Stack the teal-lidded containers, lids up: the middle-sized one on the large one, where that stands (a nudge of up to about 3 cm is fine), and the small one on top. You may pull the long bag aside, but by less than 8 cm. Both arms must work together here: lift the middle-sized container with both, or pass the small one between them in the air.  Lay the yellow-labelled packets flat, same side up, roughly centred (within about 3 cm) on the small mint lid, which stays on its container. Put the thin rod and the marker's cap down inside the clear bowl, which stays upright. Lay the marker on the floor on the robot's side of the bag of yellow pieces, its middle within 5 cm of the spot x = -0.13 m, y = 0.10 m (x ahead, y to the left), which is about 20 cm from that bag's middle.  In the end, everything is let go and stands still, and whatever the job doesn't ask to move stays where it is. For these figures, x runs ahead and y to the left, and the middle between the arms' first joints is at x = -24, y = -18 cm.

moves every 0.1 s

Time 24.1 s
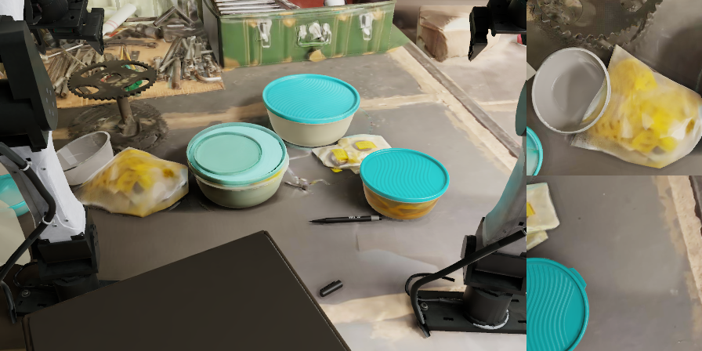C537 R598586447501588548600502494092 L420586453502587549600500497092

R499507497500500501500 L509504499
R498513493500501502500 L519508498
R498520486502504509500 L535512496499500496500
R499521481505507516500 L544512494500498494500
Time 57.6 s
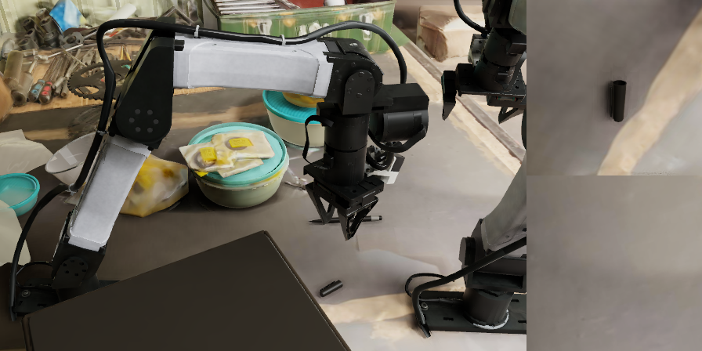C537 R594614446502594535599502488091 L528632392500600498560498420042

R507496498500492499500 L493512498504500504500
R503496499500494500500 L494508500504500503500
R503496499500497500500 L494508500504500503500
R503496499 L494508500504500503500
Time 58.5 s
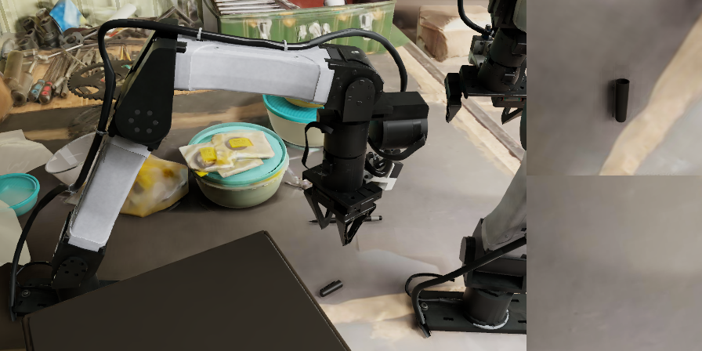C537 R594615445501594534600502493091 L527634392499600498560499420042

R502495502 L496504500503500502500
R501495503 L498502501
R501495503
R501495503
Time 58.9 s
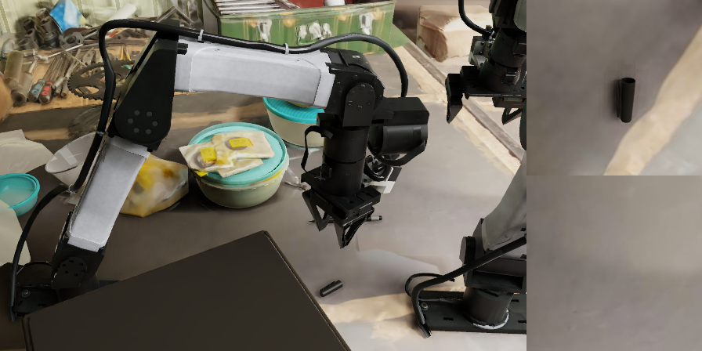C537 R595615445500594534600502494091 L526635392497600501560502420042

R501495503
R501495503
R501495503
R501495503
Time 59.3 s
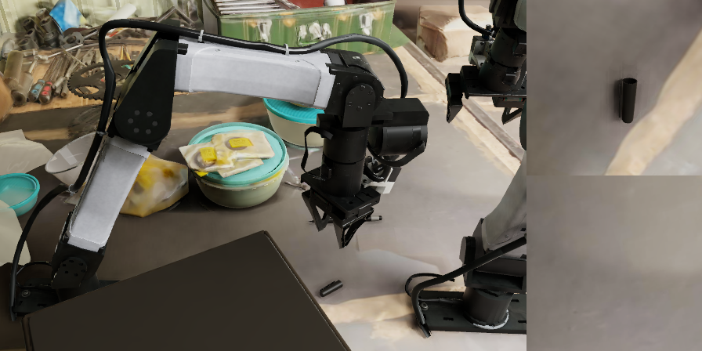C537 R595614445500594534600502494091 L526635392497600501560503420042

R501495502
R501497502
hold
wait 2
L501509498
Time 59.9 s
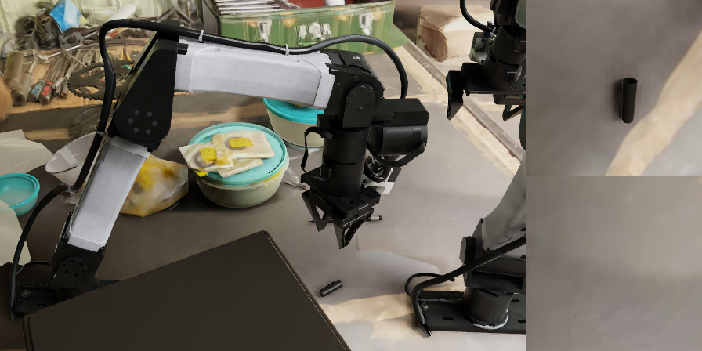C537 R595613445500593535600502494091 L526636392497600501560502420042

L501520496500502500500
L500536493500504501500
L500547491500506501500
L498547493500505502500
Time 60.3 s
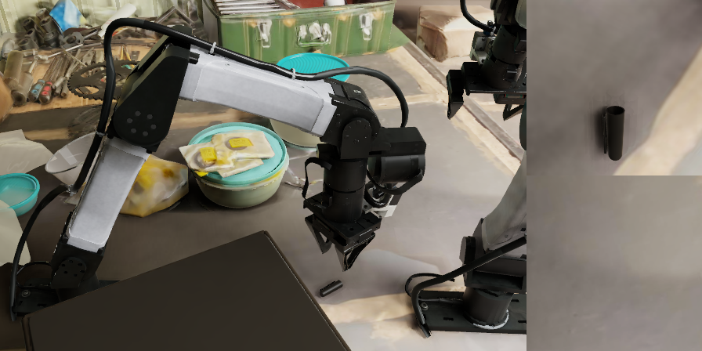C537 R595613446500593536600502494091 L528647390500600501558501419042

L495544496500505504500
L495537499500504504500
L496533500500503504500
L494527500500502505500
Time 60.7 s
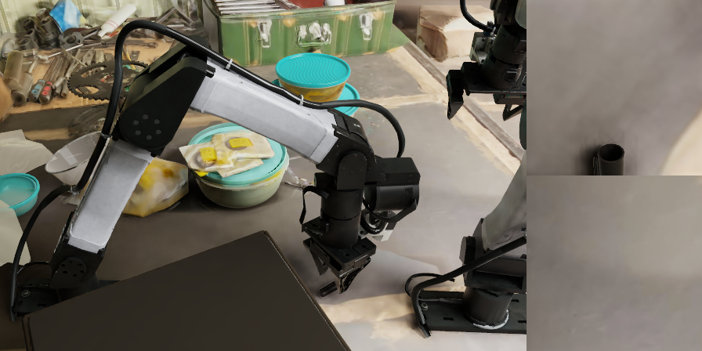C537 R595613446500594535600502494091 L527657389499600501557501418042

L492523500500502506500
L491521500500502507500
L492520500500502506500
L494516500499502505460
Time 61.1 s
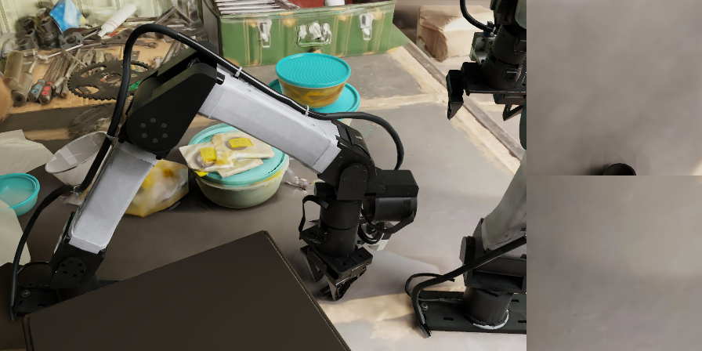C537 R595613446500594535600502494091 L526661389496600501556503417030

L495513500499502504460
L494513501500502505482
L494512501500502505488
L494512501500502505488
L494512501500502505488
L494513501500502505490
L494513501500502505490
L494512501500502505490
L494512501500502505490
L494513501500502505490
L494513501500502505490
L494512501500502505490
L494513501500502505490
L497496501500501502490
L500479500500500500490
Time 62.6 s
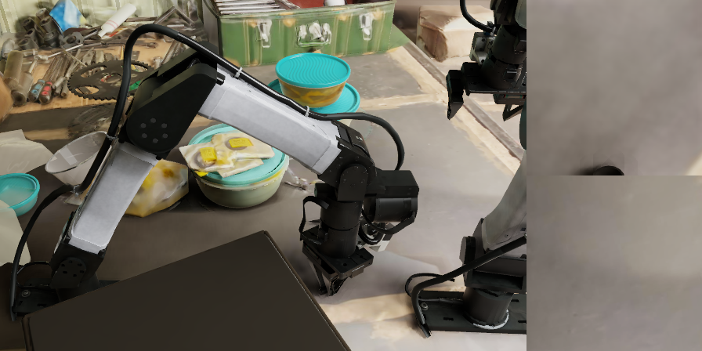C537 R595613446500594535600502494091 L525661388495600501556504417013

L498463502
L501448505500499497490
L490440515501493493490
L476439525502488491490
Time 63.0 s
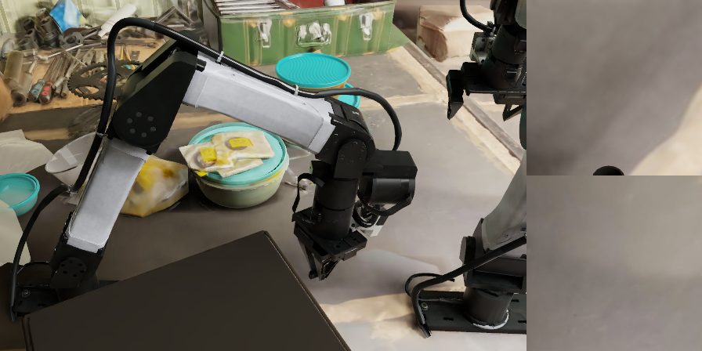C537 R595613446500594535600502494091 L521649389493600501558504418013

L454448537503477493490
L437461544504468496490
L430472546504462498490
L428477545504459498490
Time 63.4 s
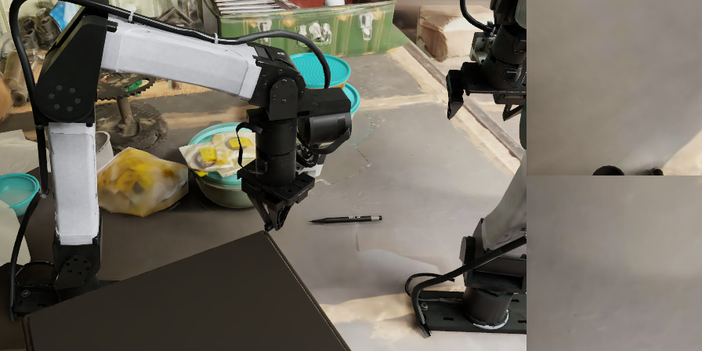C537 R595613446500594535600502494091 L501636402499600503581503441013

L428480545503458497490
L428482544503458497490
L428485544503459497490
L427488543503460497490
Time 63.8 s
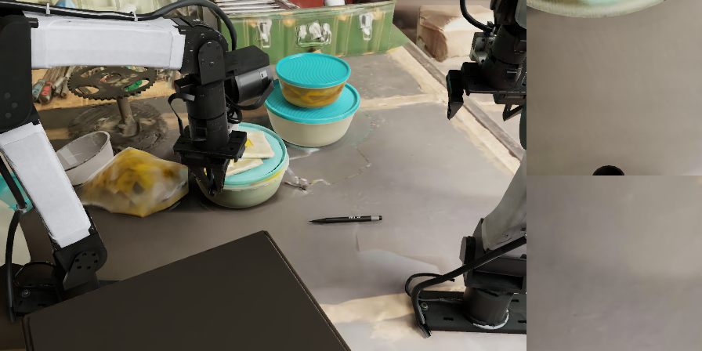C537 R595613446500594535600502494091 L477630418501600507599500484013

L426491542502461496490
L426492541501462496490
L427494539500464495490
L429497537500466494490
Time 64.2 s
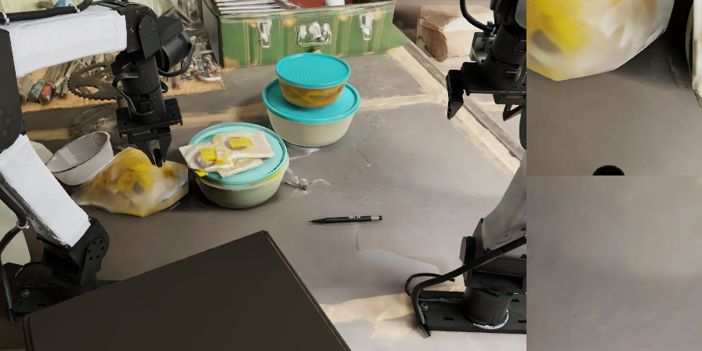C537 R595613446500594535600502494091 L451628434501599511594495534013

L432500536499468493490
L434501538500469492490
L436504543500469491490
L437503548502469490490
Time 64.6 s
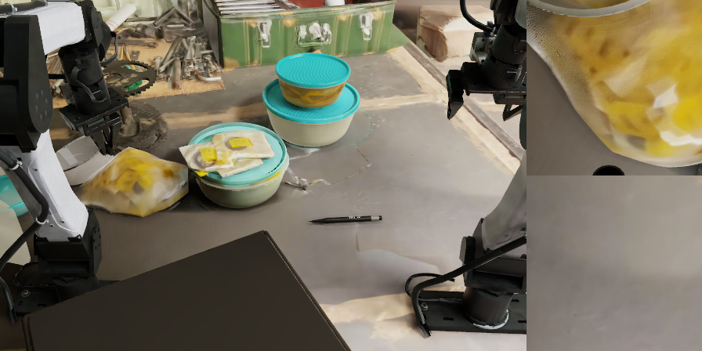C537 R595613446500594535600502494091 L426630445502599510571492570013

L439507551503470490490
L440512551504470490490
L451523546503476491490
L460531540503481492490
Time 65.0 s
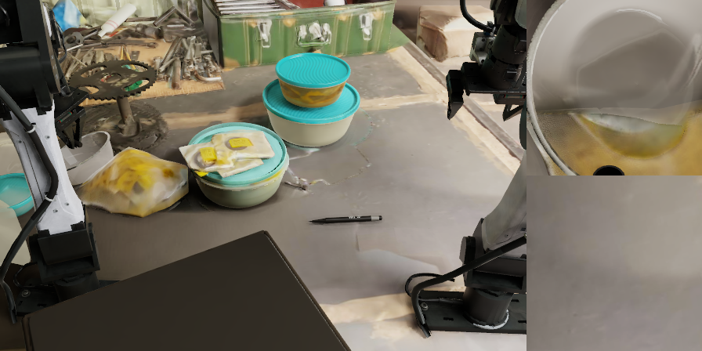C537 R595613446500594535600502494091 L407638460504599514545486588013

L478532529502489494490
L489530521502494495490
L497527514501497496490
L501530507499498496490
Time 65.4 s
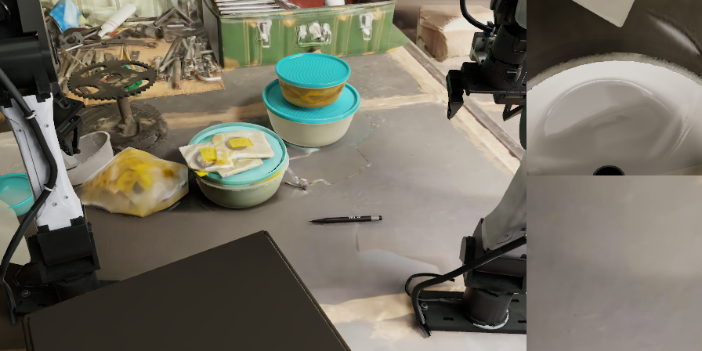C537 R595613446500594535600502494091 L402648468505598518539482590013

L503531501498498496490
L504528501498499496490
L504518500498499497490
L503511499498499497490
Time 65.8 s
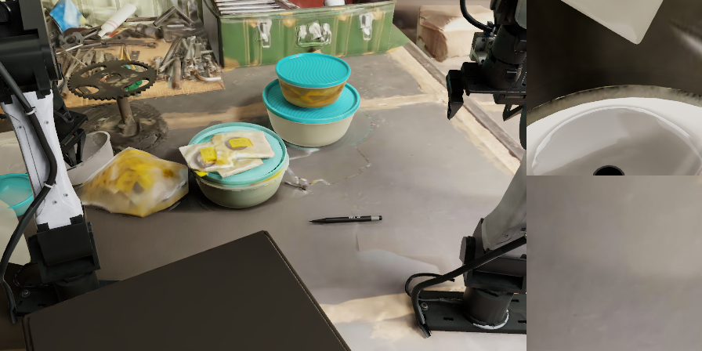C537 R595613446500594535600502494091 L402655468505598517538482591013

L503506499499500497490
L502505500
L502505500
L503505500499500497490
L503505500
L502505500499500497490
L502505500
L502505500
L503505500
L502505500
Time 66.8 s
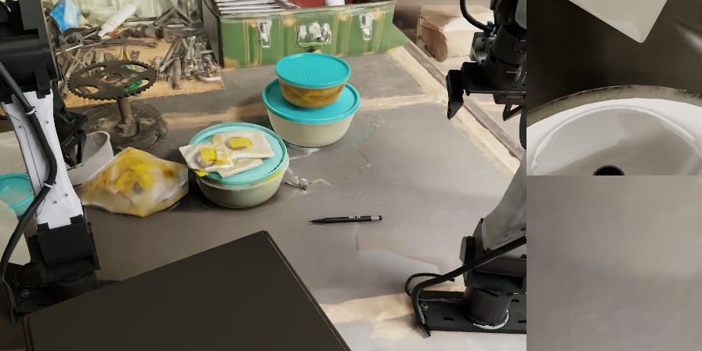C537 R595613446500594535600502494091 L402655468506598516537483591012

L502504500
L501503500
L501503500
L501503500
L501503500
L501503500
L501502500
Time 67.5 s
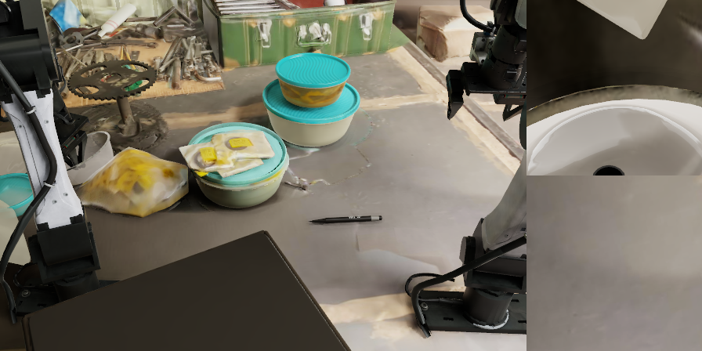C537 R595613446500594535600502494091 L403656468507598516537483591012

hold
hold
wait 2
L500500500500500500514
L500500500500500500514
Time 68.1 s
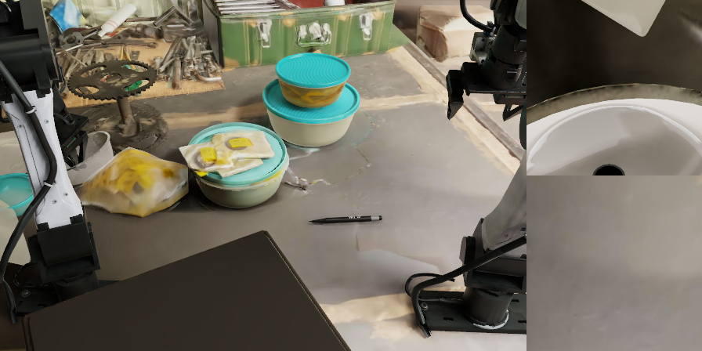C537 R595613446500594535600502494091 L403656468508598516537482591019

L500500500500500500511
hold
hold
hold
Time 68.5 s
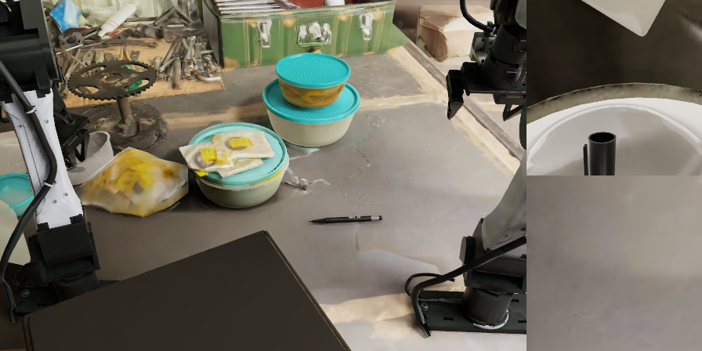C537 R595613446500594535600502494091 L403656468508598516537482591025

L499489498
L498478496
L495456494
L490434498505500503500
L480415493510501508500
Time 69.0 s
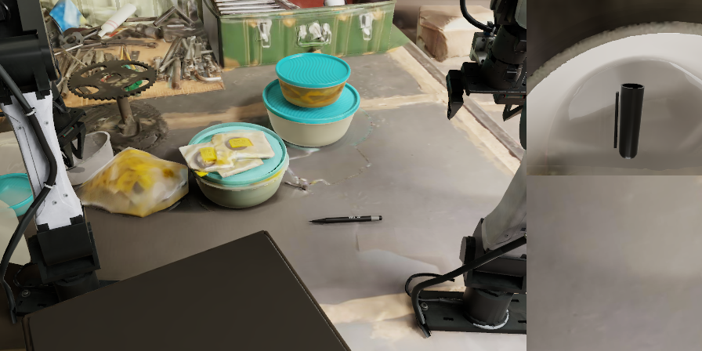C537 R595613446500594535600502494091 L404647463511599509536488593025

L474407485511503513500
L461418470505504515495
L450430460500505516495
L442456456493506513500
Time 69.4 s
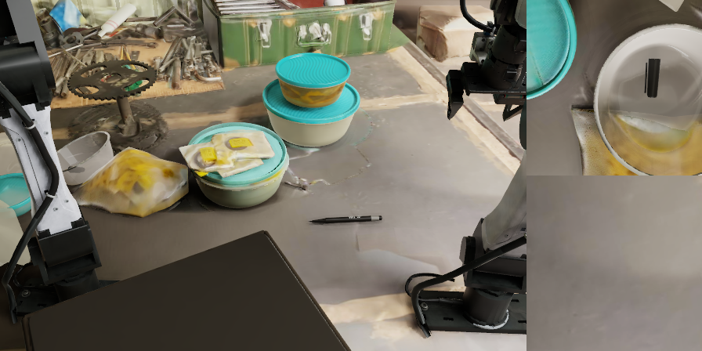C537 R595613446500594535600502494091 L394623452503599509537490592021

L440474457490507511500
L452496470492508509500
L464514480493507506500
L481522488495506504500
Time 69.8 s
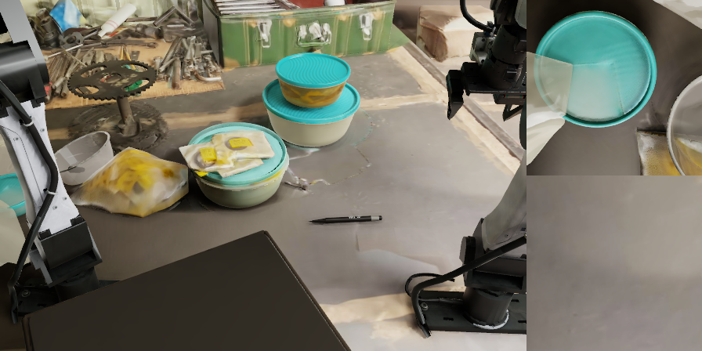C537 R595613446500594535600502494091 L380622444498600503540498591021

L489525491496504502500
L495517493496503502500
L496508493497502502500
L495502494498501502500
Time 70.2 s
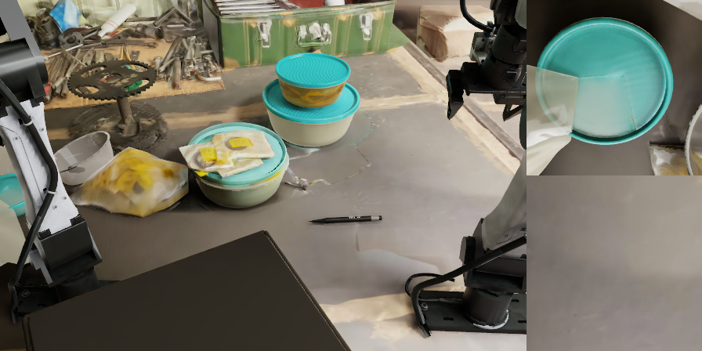C537 R595613446500594535600502494091 L379628443498600501543500590021

L495500495
L496500496
L495500496
L495500495
L495500495
L495500495
L495500496
L496500496
L496500496
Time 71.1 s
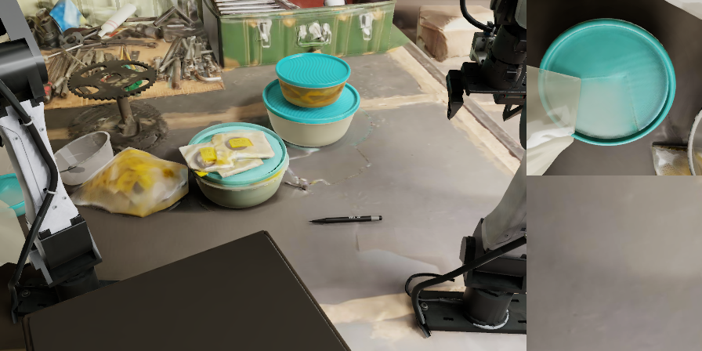C537 R595613446500594535600502494091 L379628443497600500543501590021

L497500496
L497500497
L497500497
L497500497
L497500497
L497500497
L498500497
L498500498
hold
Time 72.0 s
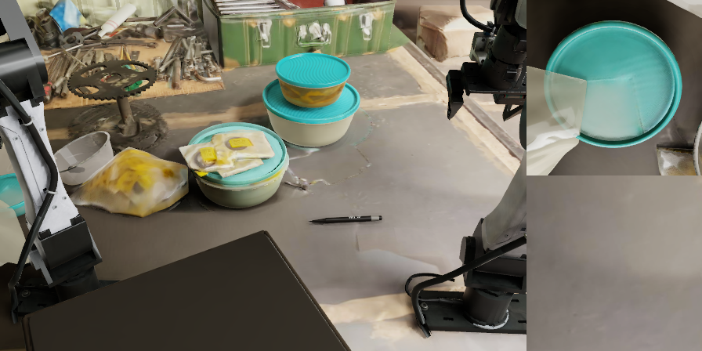C537 R595613446500594535600502494091 L378628442496600499543502590021

hold
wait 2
L493502503
L486505507
L474513513
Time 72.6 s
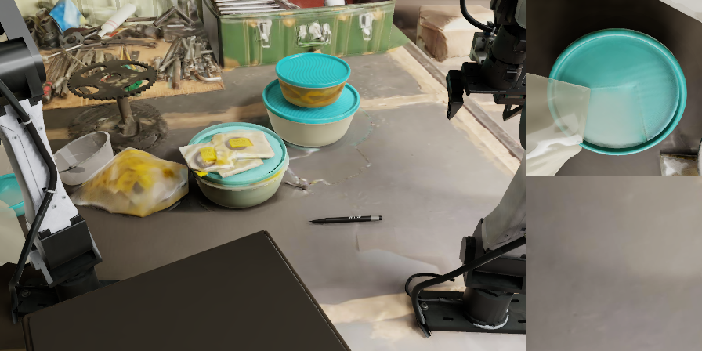C537 R595613446500594535600502494091 L376630442497600499543503590021

L464518520
L457525524
L456531525
L466534520
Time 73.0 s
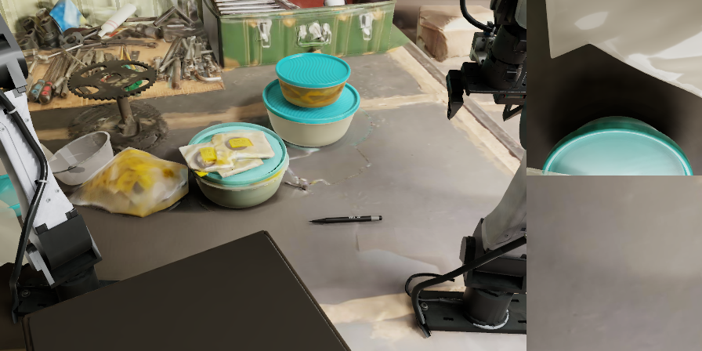C537 R595613446500594535600502494091 L364640448497600498542503591021

L477533515
L488529510
L496530505
L502529499
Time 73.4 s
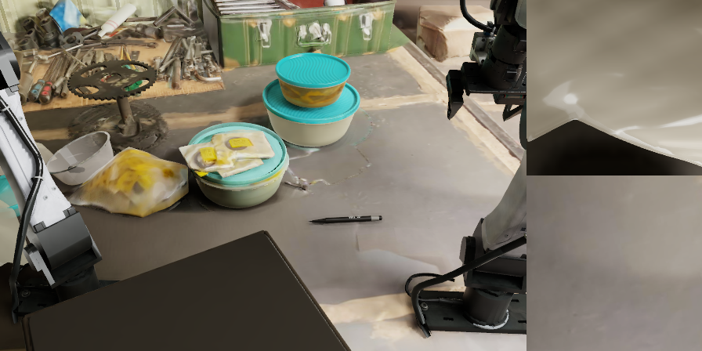C537 R595613446500594535600502494091 L358651452494600501543502590021

L504527497498501497500
L513517493
L522510490
L532503485
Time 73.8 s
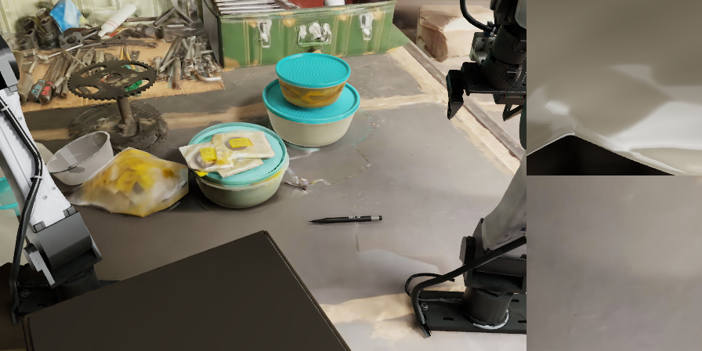C537 R595613446500594535600502494091 L362660448497600498543503590021

L537493485
L538488488503500502500
L538489490503500502500
L539492489502499502500
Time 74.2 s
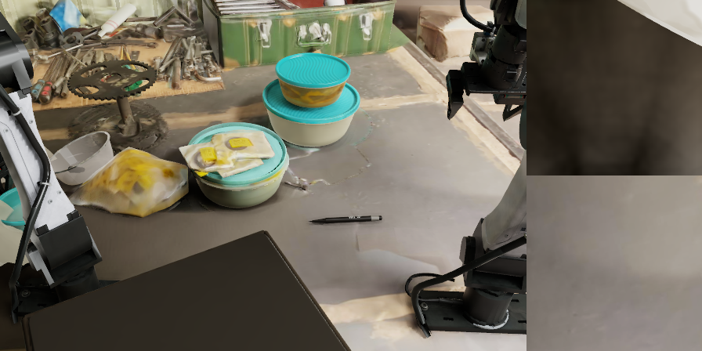C537 R595613446500594535600502494091 L374659442497600498545503589021

L539493487
L534494489
L528494491502498501500
L515484498502498501500
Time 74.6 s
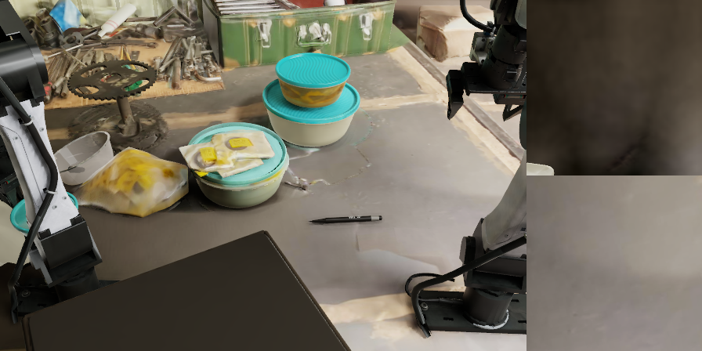C537 R595613446500594535600502494091 L384658437496600498545503589021

L507474502
L499457506503503501500
L492442514505508503500
L492443515508525506516
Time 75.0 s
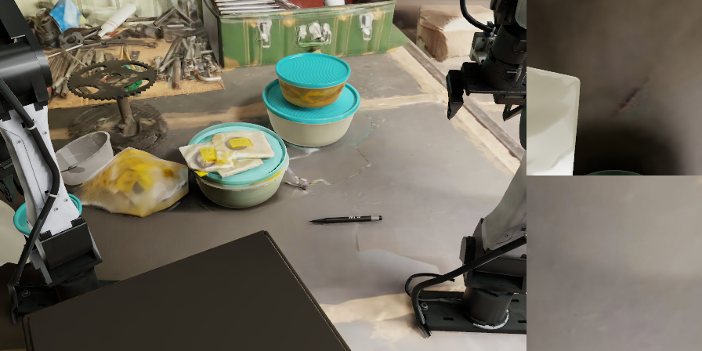C537 R595613446500594535600502494091 L385648436498600496548505587024

L496452511509540507516
L505463502506551506521
L509467500505556506514
L512470498505559507520
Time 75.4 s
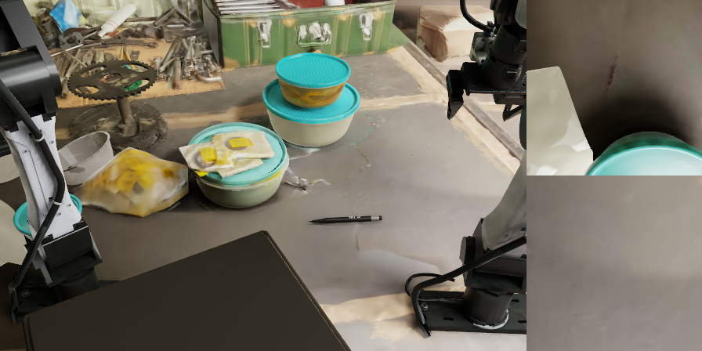C537 R595613446500594535600502494091 L385638435492600503582505558052

L516473496504561508514
L520479492502561508520
L525486488500562508514
L526489488499562509520
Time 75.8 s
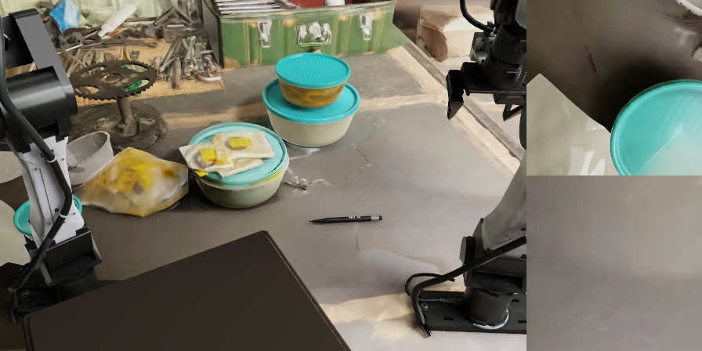C537 R595613446500594535600502494091 L390632432487599511599513504079

L527490488499562509514
L527492489498561510509
L527493489498560510500
L526495490497554510500
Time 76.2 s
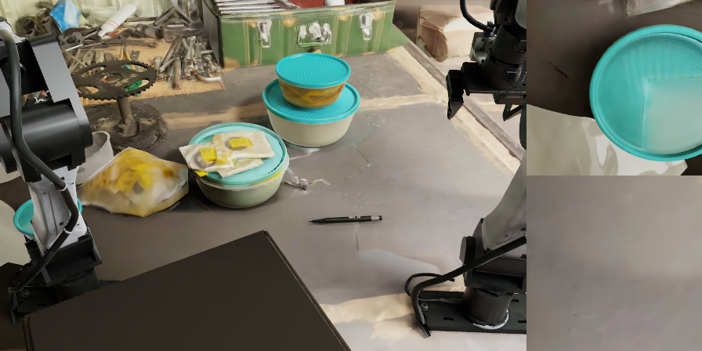C537 R595613446500594535600502494091 L397630428485597518583522449091

L525496490497548509500
L524497491498536507500
L523498490498526505500
L516499494499516502500
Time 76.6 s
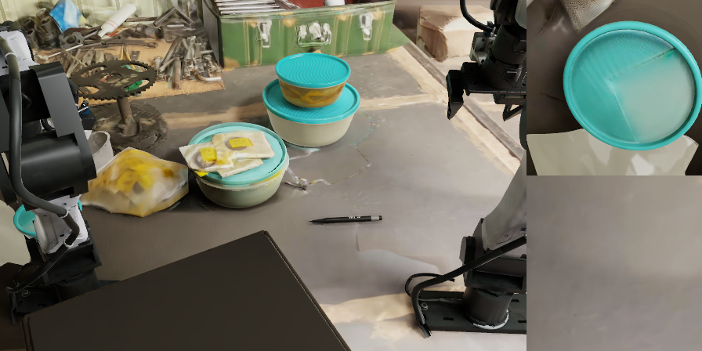C537 R595613446500594535600502494091 L403629425484596522558527423091

L510499497499509500500
L507500498499505499500
L507500499500503499500
L506500499
